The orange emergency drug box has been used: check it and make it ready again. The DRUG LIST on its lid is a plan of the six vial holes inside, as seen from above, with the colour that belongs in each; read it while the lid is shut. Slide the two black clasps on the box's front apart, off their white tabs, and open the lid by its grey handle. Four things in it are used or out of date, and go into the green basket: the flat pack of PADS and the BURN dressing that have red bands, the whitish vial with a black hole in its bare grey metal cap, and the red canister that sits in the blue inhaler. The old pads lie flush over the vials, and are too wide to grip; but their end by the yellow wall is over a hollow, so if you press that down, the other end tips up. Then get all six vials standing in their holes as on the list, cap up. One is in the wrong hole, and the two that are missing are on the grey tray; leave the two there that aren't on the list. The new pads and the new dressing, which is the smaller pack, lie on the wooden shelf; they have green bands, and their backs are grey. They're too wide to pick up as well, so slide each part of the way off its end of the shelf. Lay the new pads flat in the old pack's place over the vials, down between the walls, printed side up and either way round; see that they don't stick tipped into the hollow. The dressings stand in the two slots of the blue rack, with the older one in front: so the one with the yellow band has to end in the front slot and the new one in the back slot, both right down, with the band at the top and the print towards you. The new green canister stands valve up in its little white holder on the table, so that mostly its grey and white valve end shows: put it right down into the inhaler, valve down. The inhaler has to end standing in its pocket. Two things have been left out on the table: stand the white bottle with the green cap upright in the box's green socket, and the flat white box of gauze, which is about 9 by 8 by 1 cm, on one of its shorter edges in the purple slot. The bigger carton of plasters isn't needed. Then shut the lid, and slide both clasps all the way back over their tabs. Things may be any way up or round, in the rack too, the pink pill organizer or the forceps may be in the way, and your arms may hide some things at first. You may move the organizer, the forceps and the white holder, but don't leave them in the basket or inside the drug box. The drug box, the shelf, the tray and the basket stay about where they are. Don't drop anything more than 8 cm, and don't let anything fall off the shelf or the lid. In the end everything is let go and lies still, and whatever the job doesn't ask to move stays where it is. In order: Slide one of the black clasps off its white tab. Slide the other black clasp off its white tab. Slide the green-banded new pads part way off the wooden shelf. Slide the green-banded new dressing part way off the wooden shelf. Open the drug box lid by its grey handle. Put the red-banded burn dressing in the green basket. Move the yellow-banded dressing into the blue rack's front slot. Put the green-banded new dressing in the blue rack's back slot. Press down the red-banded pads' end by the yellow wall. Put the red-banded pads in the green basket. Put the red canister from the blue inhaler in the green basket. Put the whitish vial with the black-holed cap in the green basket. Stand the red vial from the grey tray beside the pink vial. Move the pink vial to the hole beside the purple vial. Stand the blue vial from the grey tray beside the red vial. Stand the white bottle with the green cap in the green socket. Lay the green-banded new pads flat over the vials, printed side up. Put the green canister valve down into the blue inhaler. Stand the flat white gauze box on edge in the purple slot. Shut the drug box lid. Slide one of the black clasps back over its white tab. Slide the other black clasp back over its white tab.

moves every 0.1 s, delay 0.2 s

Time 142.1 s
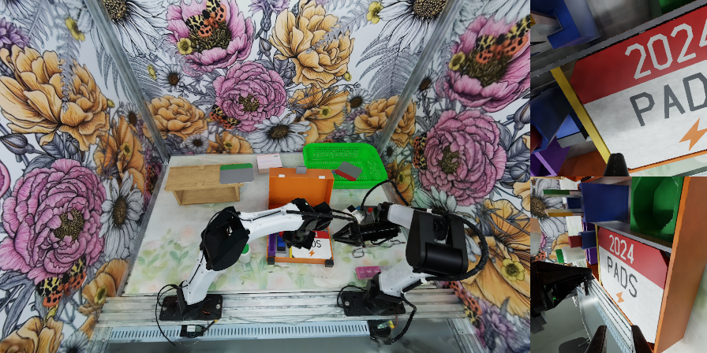C550 R564697342413549505549587499019 L528705337500600507591503458000

L508513506502500497500
L505513504
L503514504
L503514504
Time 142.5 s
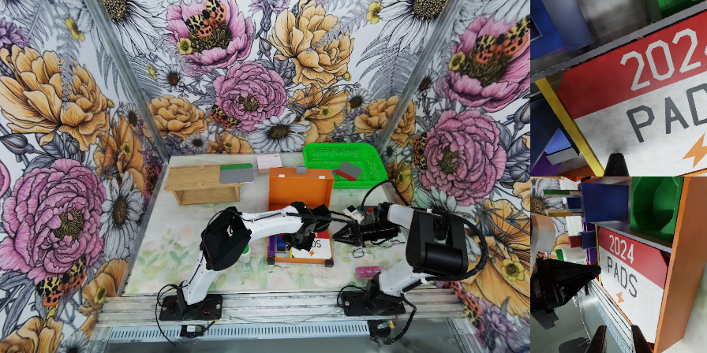C550 R564697342413549505549587499019 L530707338503600509591501458000

L503515503
L502516503
L501517503
L501517503499500501500
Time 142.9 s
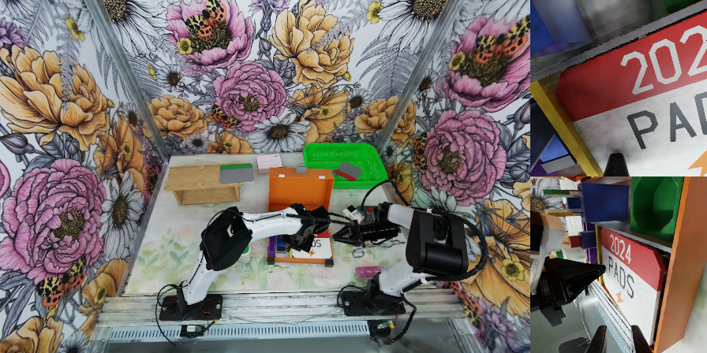C550 R564697342413549505549587499019 L530709338504600509591500458000

L501515503
L502512503
L502508503
L502507502
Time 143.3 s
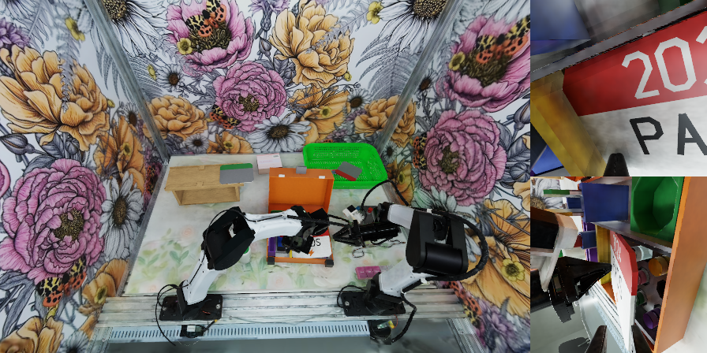C550 R564697342413549505549587499019 L530712338503600509591501458000

L502507502
L502506501
L501504501
hold
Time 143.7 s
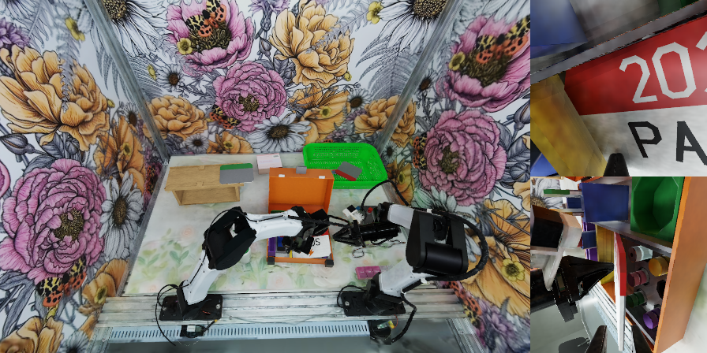C550 R564697342413549505549587499019 L530714338503600509591501458000

hold
hold
hold
hold
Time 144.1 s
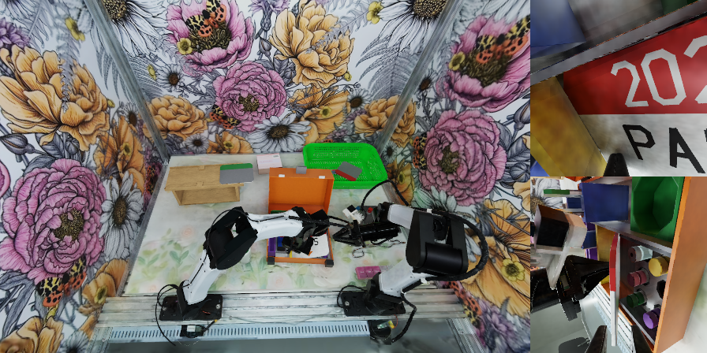C550 R564697342413549505549587499019 L530714338502600508591501458000

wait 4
R498501502500500499524
R495502503501501498524
R494502503500501498513
R493503502
R492505500497502499500
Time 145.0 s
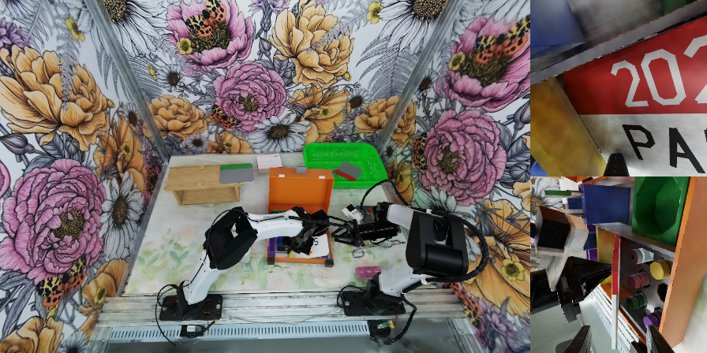C550 R563696343414550506550586502043 L530714338502600508591501458000

R492506499496502499500
R492505498496501500500
R493506498496501500500
R493506496495500500500
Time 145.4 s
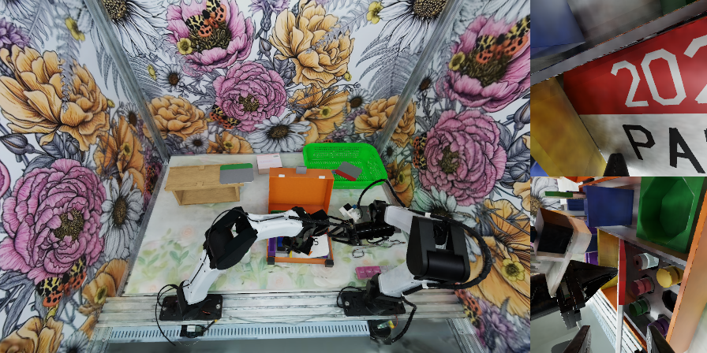C550 R561696343414551506551586502043 L530714338502600508591501458000

R492507495494499500500
R492507495494497501500
R493508496494497501500
R493509497493497501500
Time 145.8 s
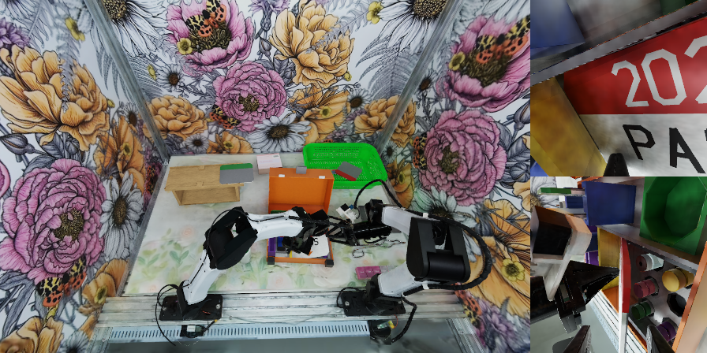C550 R559697342414551503551586502043 L530714338502600508591501458000

R493508498494497501500
R493506499495497500500
R493506500495497500500
R493507501495497500500
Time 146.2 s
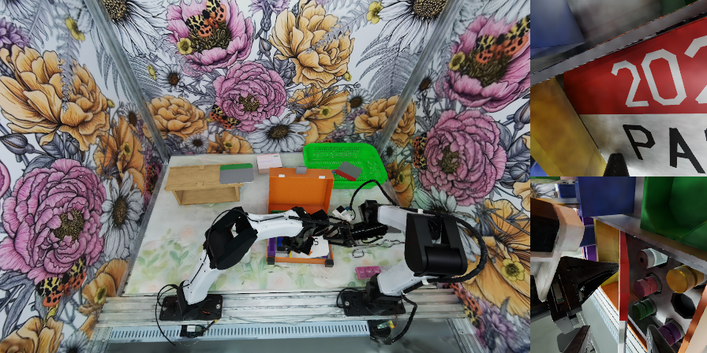C550 R556699341414551497551586500043 L530714338502600508591501458000

R494507501495497500500
R494508500495497500500
R493507500495497500500
R494507500495497500500
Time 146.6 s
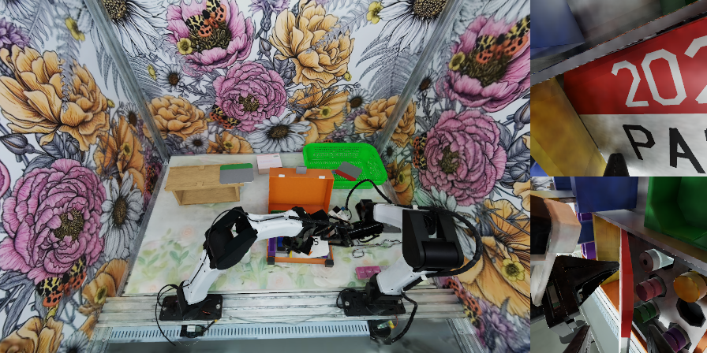C550 R554700341414551492551586500043 L530714338502600508591501458000

R496506500496498500500
R498505501496500500500
R499504500497500500500
R499503500
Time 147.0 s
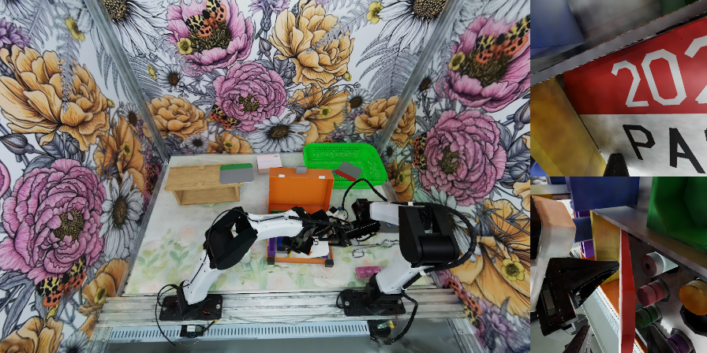C550 R553701341415551488551586500043 L530714338503600509591501458000

R499503500
R500504500
R500503500
hold
hold
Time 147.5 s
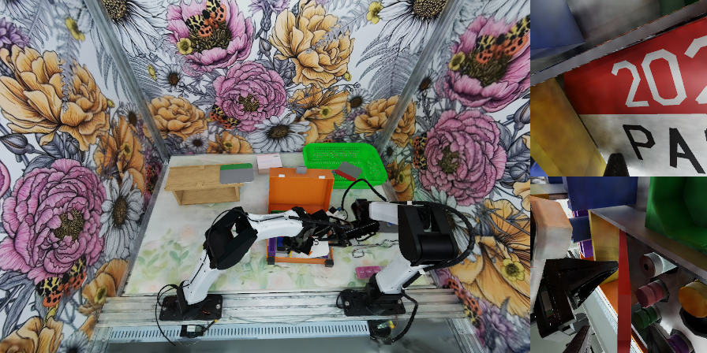C550 R553702340415550487551586498043 L530714338503600509591501458000

hold
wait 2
R500500500500500500460
R500500500500500500460
R500500500500500500478
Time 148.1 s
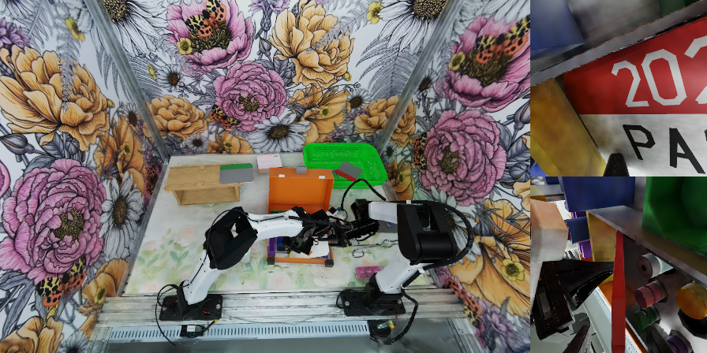C550 R553702341415550487551586498022 L530714338503600509591501458000

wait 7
R500499498499500500496 L498488499500500501500
R500499496498500500496 L495476498499500502500
R508488492496499500496 L494465497
R517478488494499500496 L490459495499500504500
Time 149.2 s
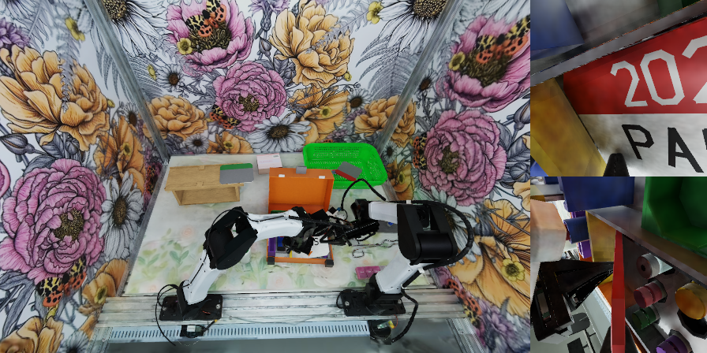C550 R553702341415551487551586498005 L531713339504600509591500458000

R521468487495499501496 L488456496499501503500
R522464486496498500496 L488452497
R519460487498497500496 L476451503501499497500
R517456489500497500496 L463453510503498494500
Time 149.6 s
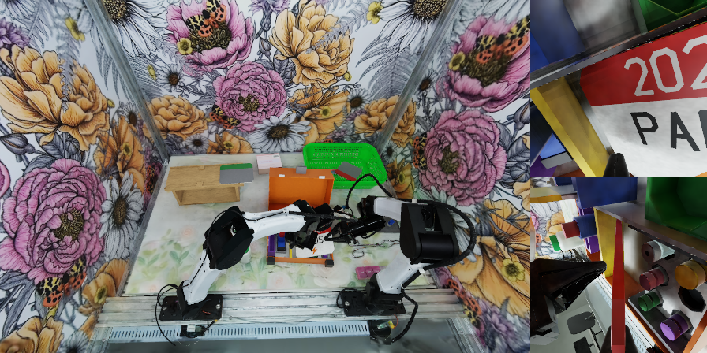C550 R558695341414549486551586493005 L533703339504600508591500458000

R512460489500499500496 L450460511503497494500
R506465489 L449468512504497495500
R503471490499500500496 L454477509503498496500
R499474492499501499496 L455483506503499497500
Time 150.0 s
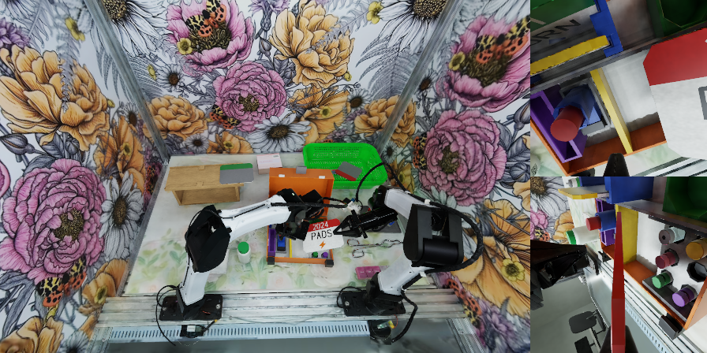C550 R562684341414550487551586495005 L521690343511599512592494462000

R496476494499502499496 L455483505504499497500
R493477495499503499496 L454482504505499497500
R490473497499505499496 L454480504506500497500
R488469497498506499496 L454481503506500498500
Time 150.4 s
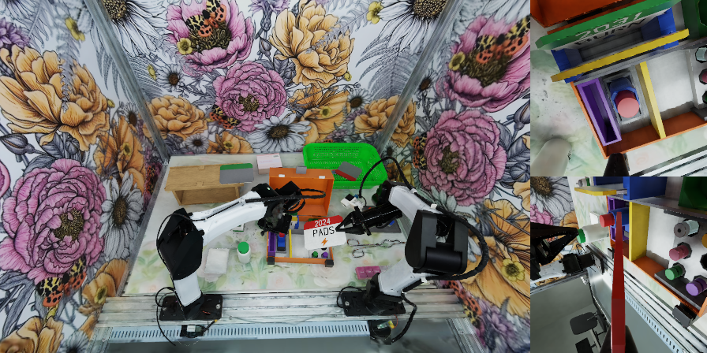C550 R562678341415551489552585494005 L508686345514598515593492465000

R487466499499507499496 L455484502505500499500
R488464501498507500496 L454485501505500499500
R488463502498508500496 L453486500505501500500
R489464503498508501496 L453487499505501501500
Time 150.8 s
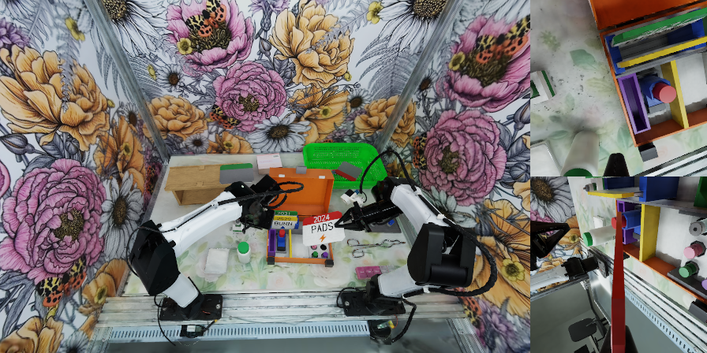C550 R559670341416554493555584493005 L495680348518596522594490468000

R490463504499508501496 L454487498505501501500
R492462507500507501496 L453489496504502502500
R493463508501507501496 L454490495503502502500
R494464510503507500496 L454490494504502503500
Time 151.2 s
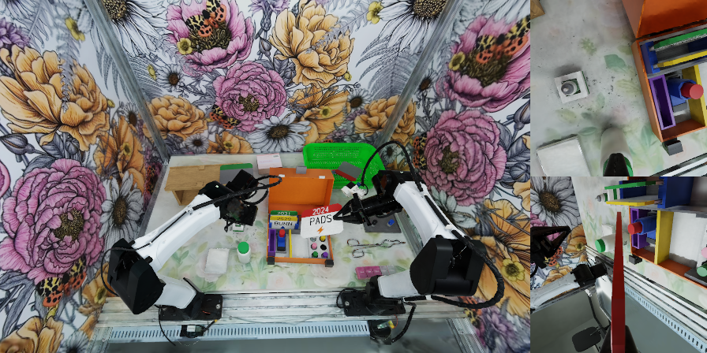C550 R556660344417556498556582489005 L481675350519594530595491470000

R496466511503507500496 L454490493504502503500
R497467512505506500496 L456492493503502503500
R500468515506506500496 L457491494504503503500
R501471517506505499496 L458492494504503503500
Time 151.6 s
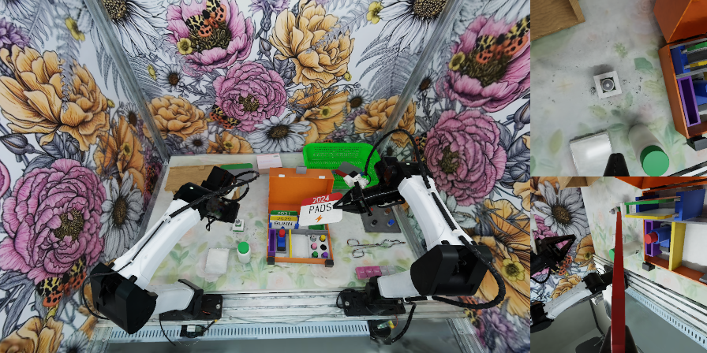C550 R555650349417556505555583488005 L466670351517591537596493473000

R502473519505505499496 L460492494504504503500
R504476521506505498496 L460491495504503503500
R506478522506505498496 L461491496504502503500
R507478522507505497496 L461490497504501503500
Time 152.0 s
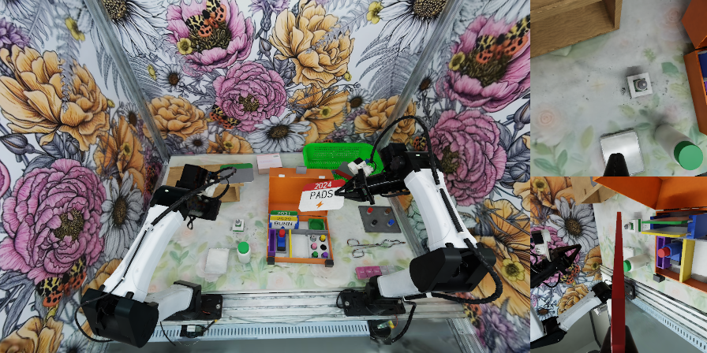C550 R555640354417555512554584491005 L452666353514589543597497475000

R510476527509506497496 L475491496503502502500
R512474531510506497496 L489492495503502502500
R511481526508506498496 L500493495502503501500
R513481528509506497496 L502494495
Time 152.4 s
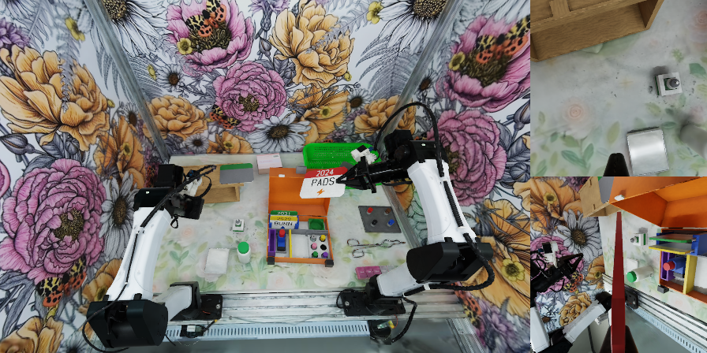C550 R556632362419555520555583494005 L441665353510589545598500479000

R514480530510506497496 L502495495
R513481527510505497496 L502495495
R515481529511505497496 L502495495
R516480531511506497496 L502495496
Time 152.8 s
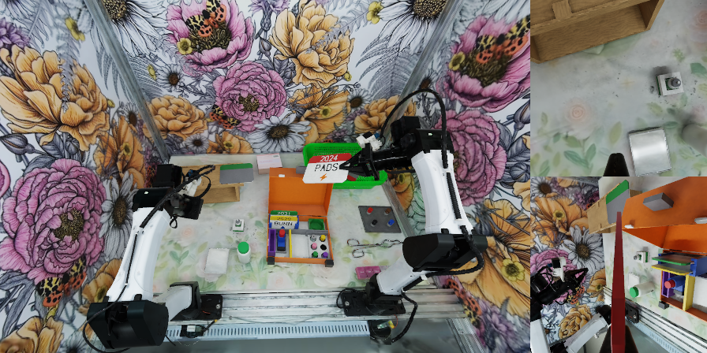C550 R559626370420554528556583498005 L441664353510589545598500478000

R515482527510505497496 L502496497
R516481529511505496496 L501499498
R517480531513506496496
R516483528512505496496
